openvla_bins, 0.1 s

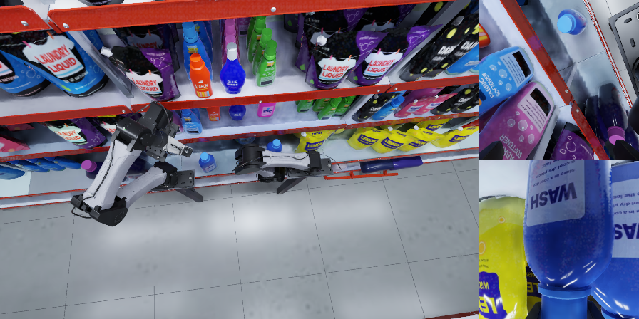R 247 -20 1204, 31 -56 77, -93 -36 11, 35. L -264 -66 821, 4 1 100, -41 91 1, 92. Camera 1288, 0 -29 -96

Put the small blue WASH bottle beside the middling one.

126 131 122 129 129 129 180 128 128 128 128 128 128 255
